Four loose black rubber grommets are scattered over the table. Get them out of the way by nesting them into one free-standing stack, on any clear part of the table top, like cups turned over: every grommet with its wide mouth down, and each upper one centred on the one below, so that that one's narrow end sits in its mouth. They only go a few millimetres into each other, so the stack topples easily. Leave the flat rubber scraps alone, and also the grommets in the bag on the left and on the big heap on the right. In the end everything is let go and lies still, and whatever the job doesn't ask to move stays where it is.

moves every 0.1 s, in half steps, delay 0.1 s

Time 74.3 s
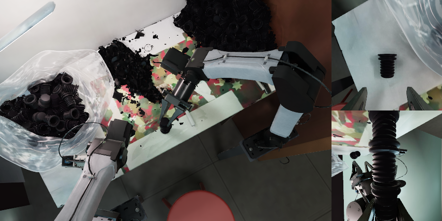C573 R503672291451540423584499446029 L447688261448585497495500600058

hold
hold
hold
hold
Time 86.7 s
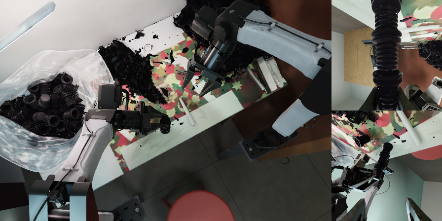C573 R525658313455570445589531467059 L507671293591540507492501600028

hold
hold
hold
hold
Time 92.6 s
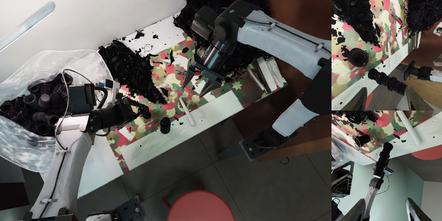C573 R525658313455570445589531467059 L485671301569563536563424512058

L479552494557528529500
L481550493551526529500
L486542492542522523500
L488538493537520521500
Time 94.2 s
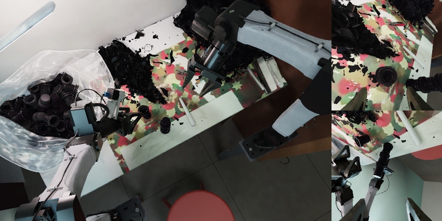C573 R525658313455570445589531467059 L479684304564556553577454456058

L503514486
L502508490
L501504496
hold
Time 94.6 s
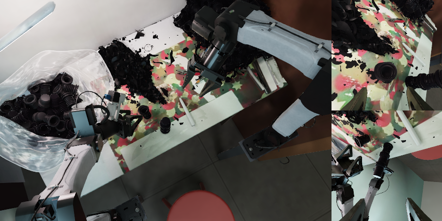C573 R525658313455570445589531467059 L479686302565556552576452456058

hold
hold
hold
L508506507
L516512513502502501500
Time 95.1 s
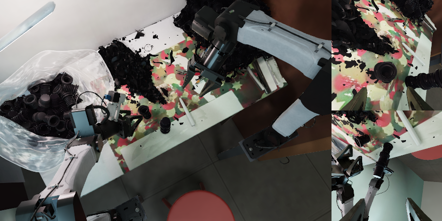C573 R525658313455570445589531467059 L479686302565556552576452456058

L526520517
L531524515
L527522513494498500500
L516518509493496501500
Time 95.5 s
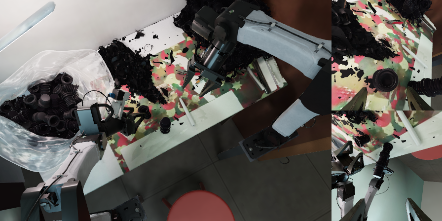C573 R525658313455570445589531467059 L482688305567554552575454452058

L512516509493494501500
L511514511495494502500
L513514512495494502500
L511514511495494502500
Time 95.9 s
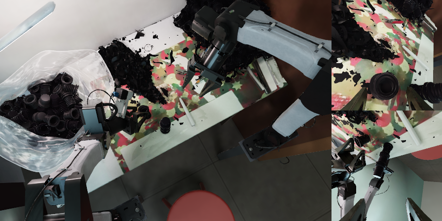C573 R525658313455570445589531467059 L484690306567554552575453452058

L511514511495494502500
L513514512495494502500
L509512510495494502500
L505508509495494502500
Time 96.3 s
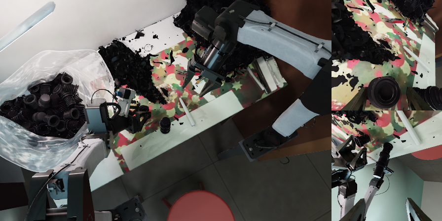C573 R525658313455570445589531467059 L486691307566554552575453453058

L501504507497496503500
L501504507497496501492
L501502507497496501492
L501502507
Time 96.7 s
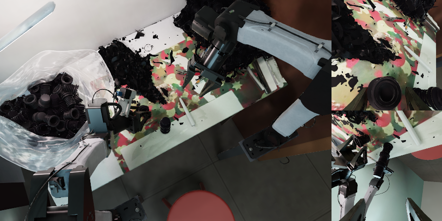C573 R525658313455570445589531467059 L487692308566555551575453454053

L501500507
L501498507
L500496506
L500496506502498501482
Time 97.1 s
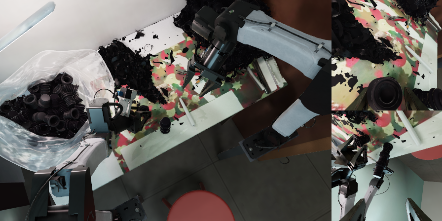C573 R525658313455570445589531467059 L487693308565556551576452455051

L500494506502500501482
L500494504502500501492
L500494504
hold
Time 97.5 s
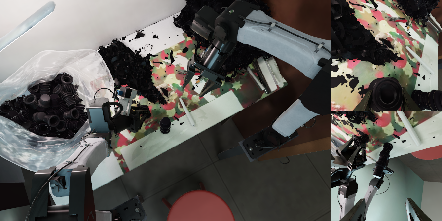C573 R525658313455570445589531467059 L487693308565556552576453456037

hold
L500498500500502500506
hold
hold
hold
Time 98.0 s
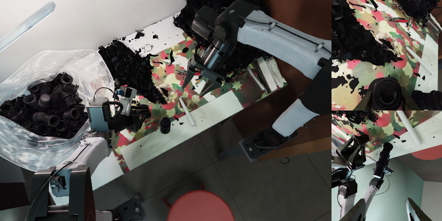C573 R525658313455570445589531467059 L487693309565556552576453456037

hold
L501488498
L501474498
L497462492493498506500
L494450489489494511500
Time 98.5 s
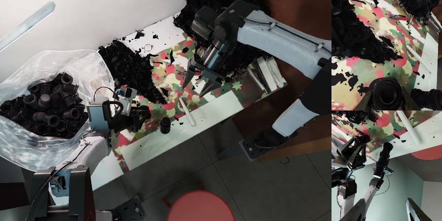C573 R525658313455570445589531467059 L487693307565559549576450458037

L486450488481490520500
L478462485471486529500
L470480477462482536500
L465492475458480541500
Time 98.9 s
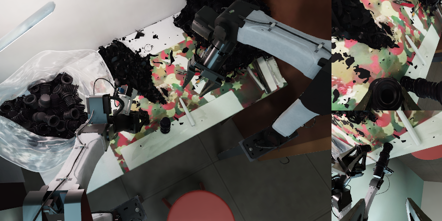C573 R525658313455570445589531467059 L486689301558574535582449472037

L461496474455478542500
L459502473452476543500
L460512471448474544500
L460522467443474546500
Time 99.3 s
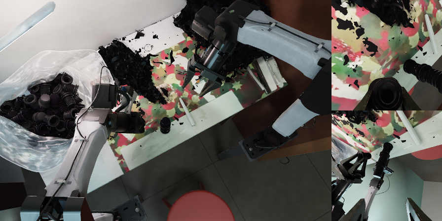C573 R525658313455570445589531467059 L483687294542589517591460488037

L459522468446474543500
L461520474453476542500
L466520478462478536500
L470522477466482532500
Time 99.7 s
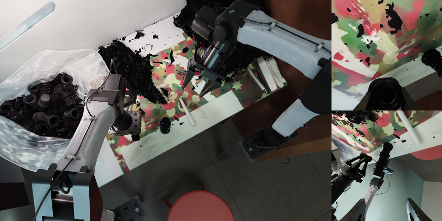C573 R525658313455570445589531467059 L478689287521597486598480509037

L475524481472484527500
L478526485477486525500
L481528488481490520500
L484528487484492517500
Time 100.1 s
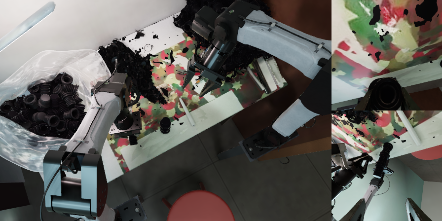C573 R525658313455570445589531467059 L476692284513595473598492516037

L487528490490494513500
L490526494494494510500
L491520494496496509500
L490518492494496509500
